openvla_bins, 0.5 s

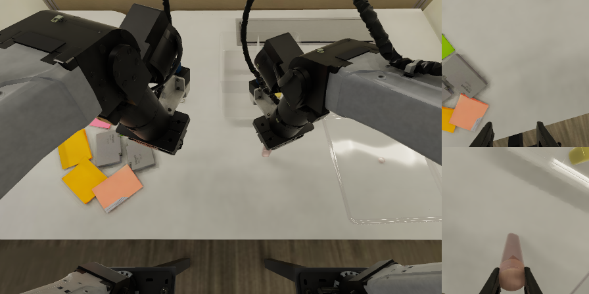R 115 -16 496, -4 31 95, 90 -39 17, 25. L -101 -12 423, 6 27 96, 94 32 -15, 43. Camera 541, -1 -41 -91

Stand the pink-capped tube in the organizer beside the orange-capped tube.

126 124 125 130 127 128 0 128 128 128 128 128 128 120
